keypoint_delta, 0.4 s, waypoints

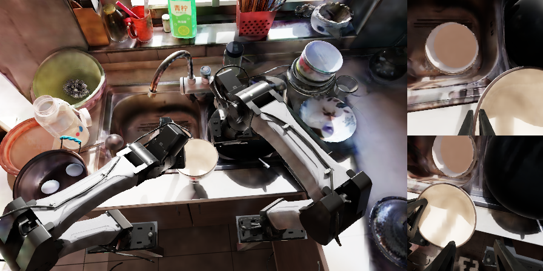R 50 661 331, -21 97 12, 96 18 22, 48. L -91 747 321, 16 87 48, 99 -17 -1, 8. Camera 859, 0 89 46, 100 0 0

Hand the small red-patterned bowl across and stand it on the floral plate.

R480602507502499470492503466 L499497499492498506508495506
